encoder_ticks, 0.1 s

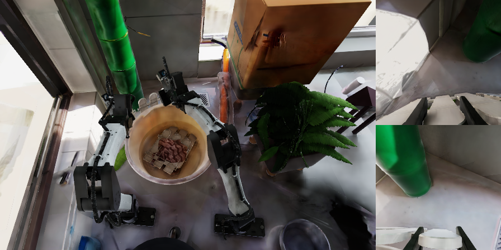R joints 33 131 117 -23 -8 -5, 520 148 184, 59 55 -59, 67 -74 -1, 38. L joints 6 80 60 -29 -24 -29, 364 329 182, 54 47 -70, 68 -73 4, 39. Camera -149 -14 961, 54 4 -84, 9 -100 1
2428,3534,3381,1785,1959,1994,38,2120,2961,2731,1712,1773,1718,39

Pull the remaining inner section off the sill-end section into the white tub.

2387,3570,3475,1709,1942,1974,25,2128,2972,2728,1691,1761,1722,25
